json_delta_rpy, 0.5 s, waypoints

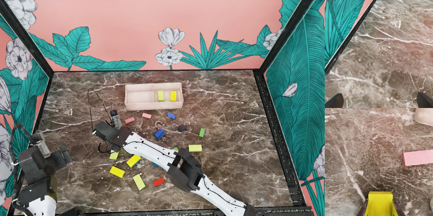R 370 179 19, 54 12 -83, 24 -97 2, 28. L 247 411 139, 68 31 -67, 41 -91 0, 91. Camera -10 3 920, 49 -2 -87, -3 -100 0

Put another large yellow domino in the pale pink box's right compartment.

{"right": {"position": {"x": 1.4, "y": -17.6, "z": 59.5}, "rotation": {"roll": 2.2, "pitch": -1.3, "yaw": -0.6}, "grip": 0.17}, "left": {"position": {"x": 0.0, "y": 0.0, "z": -0.1}, "rotation": {"roll": 0.0, "pitch": 0.1, "yaw": 0.0}}}
